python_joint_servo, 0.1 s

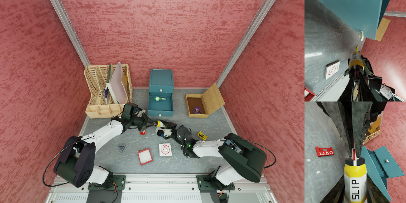R joints 46 95 27 56 3 -50, 306 -7 121, 72 66 -22, 55 -34 76, 38. L joints -23 87 51 -9 48 -67, 296 45 151, 14 -87 -47, 31 -41 86, 12. Camera -47 59 799, 63 -1 -78, 0 -100 1
right.servo_j([0.794, 1.654, 0.469, 0.969, 0.044, -0.875])
right.gripper.move(0.038)
left.servo_j([-0.400, 1.524, 0.896, -0.150, 0.842, -1.168])
left.gripper.move(0.012)

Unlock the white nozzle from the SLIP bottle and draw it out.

right.servo_j([0.793, 1.653, 0.469, 0.973, 0.044, -0.874])
right.gripper.move(0.000)
left.servo_j([-0.374, 1.490, 0.890, -0.188, 0.871, -1.263])
left.gripper.move(0.000)
